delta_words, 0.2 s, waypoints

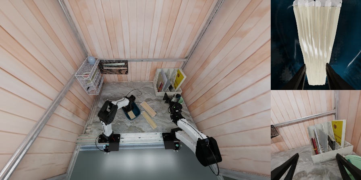R 351 635 450, 9 -5 100, 97 22 -7, 91. L -66 868 375, 1 100 0, 85 -1 53, 47. Camera 886, 1 78 62, 100 -1 0

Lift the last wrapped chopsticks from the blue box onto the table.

R right 0 L left 1 up 4 near 1 cw 1 close 4
